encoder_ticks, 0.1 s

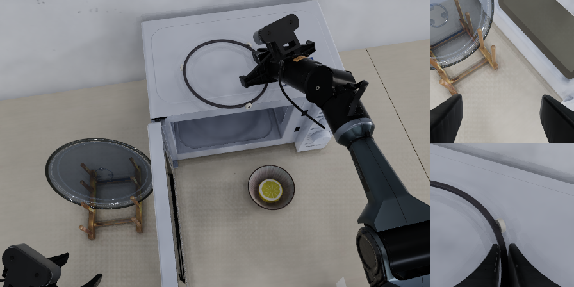R joints 2 102 -91 29 30 -38, 531 -227 295, 78 27 -56, 35 -94 3, 6. L joints -26 42 -38 -12 52 17, 172 178 236, 48 -40 -78, -64 -77 0, 66. Camera 77 -49 886, 41 -7 -91, -18 -98 0
2073,3207,1008,2379,2394,1619,6,1754,2530,1618,1907,2638,2246,66

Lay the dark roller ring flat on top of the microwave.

2056,3306,883,2392,2393,1573,0,1754,2530,1618,1907,2638,2246,66
